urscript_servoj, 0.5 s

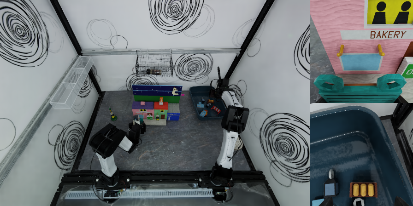R joints -15 137 120 -33 0 -1, 600 -451 114, 62 -16 -77, -24 -97 1, 68. L joints -30 104 22 59 -26 -10, 369 176 64, 94 -4 -35, -4 -100 0, 69. Camera -128 55 890, 64 0 -77, -1 -100 0
servoj([-0.2548, 2.3850, 2.0890, -0.5797, 0.0003, -0.0091]) # right
rq_move(61) # right
servoj([-0.5162, 1.8119, 0.3773, 1.0377, -0.4586, -0.1720]) # left
rq_move(57) # left

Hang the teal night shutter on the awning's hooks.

rq_move(60) # right
servoj([-0.4781, 1.8661, 0.4567, 1.0188, -0.4247, -0.1519]) # left
rq_move(173) # left
